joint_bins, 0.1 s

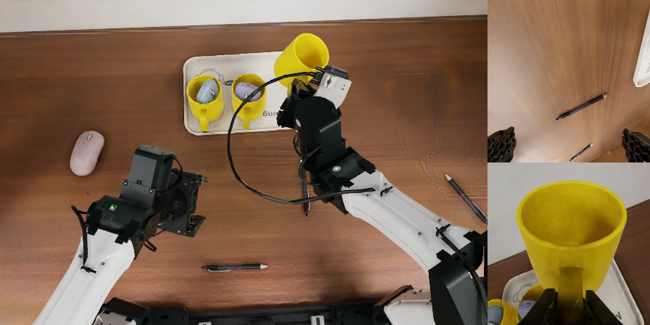R joints 29 88 51 15 25 35, 431 -92 221, 94 4 -35, -11 -91 -39, 14. L joints -20 66 43 -40 18 -96, 236 114 145, 32 -44 -84, 88 -19 44, 67. Camera 24 31 907, 35 -1 -94, -3 -100 -1

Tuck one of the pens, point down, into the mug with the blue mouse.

126 133 126 136 127 117 0 128 129 128 117 130 130 199
